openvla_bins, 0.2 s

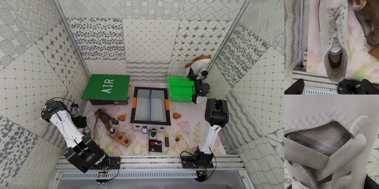R 417 -199 888, -6 -98 17, 100 -5 5, 76. L -397 197 715, -5 48 88, 99 -11 11, 85. Camera 886, 2 -63 -77

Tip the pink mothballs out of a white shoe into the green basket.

128 128 128 128 128 127 100 128 128 128 128 128 128 240
